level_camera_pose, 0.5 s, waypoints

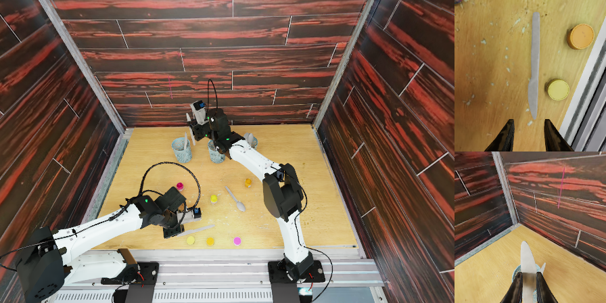R -157 591 621, -73 23 64, 67 12 73, 15. L -192 811 263, 24 97 8, 28 2 -96, 31. Camera 881, -1 78 62, 100 1 0
R461648405427523564567512573015 L452703316524597508528502404031

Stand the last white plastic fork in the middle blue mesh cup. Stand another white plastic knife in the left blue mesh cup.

R448649415431509572572518567010 L451702315522597505526499403031
